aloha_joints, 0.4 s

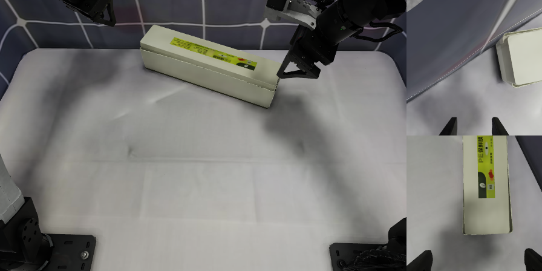R joints 16 97 80 -52 -22 -48, 352 -143 150, 22 45 -87, 92 -38 3, 87. L joints -4 118 107 -59 12 28, 472 246 142, 31 -22 -92, -56 -83 1, 33. Camera -72 10 549, 52 2 -86, 3 -100 -1
[-0.067, 2.053, 1.862, -1.037, 0.203, 0.489, 0.35, 0.281, 1.687, 1.397, -0.916, -0.377, -0.833, 0.93]

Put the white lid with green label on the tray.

[-0.067, 2.053, 1.862, -1.037, 0.203, 0.489, 0.36, 0.282, 1.696, 1.392, -0.950, -0.394, -0.842, 0.94]
